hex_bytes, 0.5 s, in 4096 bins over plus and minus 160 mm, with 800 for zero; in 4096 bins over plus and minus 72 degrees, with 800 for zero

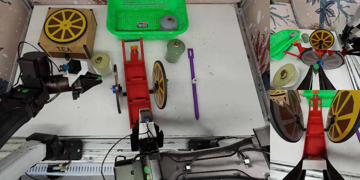R 27 592 90, -11 62 78, 99 3 12, 32. L -129 522 227, 92 31 25, 26 2 -97, 11. Camera 700, 0 94 34, 100 0 0

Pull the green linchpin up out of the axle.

800800800800800800FFF4C67B572E8D446D6ECFFF
